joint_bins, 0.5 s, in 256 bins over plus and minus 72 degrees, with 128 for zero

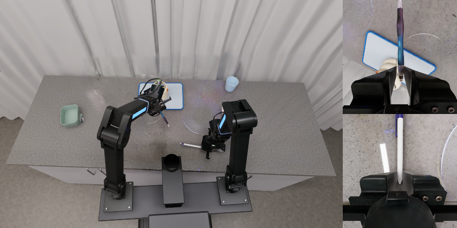R joints 5 121 32 6 -19 110, 242 -167 14, 8 34 -94, 97 -23 -1, 9. L joints -26 113 72 -22 -4 -47, 415 63 171, 42 -13 -90, -33 90 -28, 13. Camera -148 28 1116, 49 -3 -87, -6 -100 0

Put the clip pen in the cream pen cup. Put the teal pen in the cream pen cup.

128 128 128 128 128 128 0 126 134 130 184 95 175 0
